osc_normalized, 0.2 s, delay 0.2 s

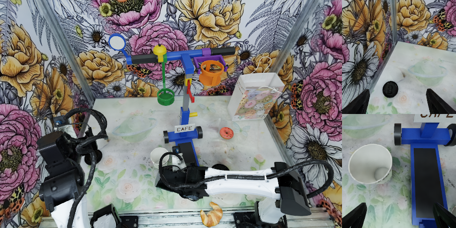R 187 39 140, 67 12 -73, 17 -99 -1, 94. L 237 395 332, 86 28 -42, 31 -95 0, 82. Camera -109 72 860, 64 -2 -77, -3 -100 0

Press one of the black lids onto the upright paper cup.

[-0.011, -0.178, 0.036, -0.040, 0.092, 0.074, -0.99, 0.000, 0.000, 0.000, 0.000, 0.000, 0.000, -0.75]
